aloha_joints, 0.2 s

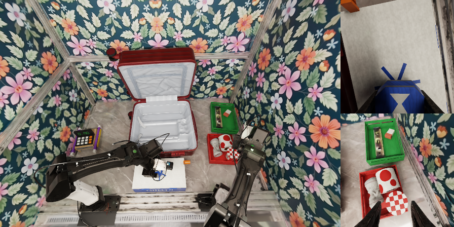R joints -35 51 53 -48 -11 -11, 236 -430 221, 66 -24 -71, -34 -94 1, 44. L joints -62 86 63 -48 12 37, 127 1 117, -3 -36 -93, -98 17 -4, 56. Camera -135 -72 897, 64 0 -77, -2 -100 -2
[-1.086, 1.502, 1.105, -0.838, 0.204, 0.638, 0.59, -0.605, 0.884, 0.924, -0.829, -0.200, -0.185, 0.46]

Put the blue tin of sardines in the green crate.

[-1.087, 1.523, 1.078, -0.825, 0.199, 0.629, 0.16, -0.605, 0.884, 0.924, -0.829, -0.200, -0.185, 0.46]
